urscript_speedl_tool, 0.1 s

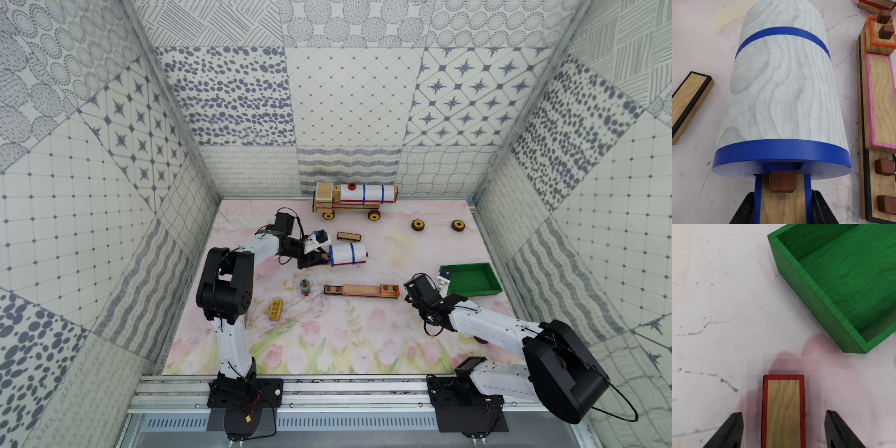R 319 849 371, 33 76 56, 86 0 -51, 50. L -41 813 507, 80 59 11, 14 -1 -99, 31. Camera 894, 0 78 63, 100 0 0

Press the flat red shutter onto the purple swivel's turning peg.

speedl(in_tool([-0.025, 0.002, 0.050, 0.00, 0.00, 0.00]), a=5) # right
rq_move(112) # right
speedl(in_tool([0.000, 0.000, 0.000, 0.00, 0.00, 0.00]), a=5) # left
rq_move(255) # left
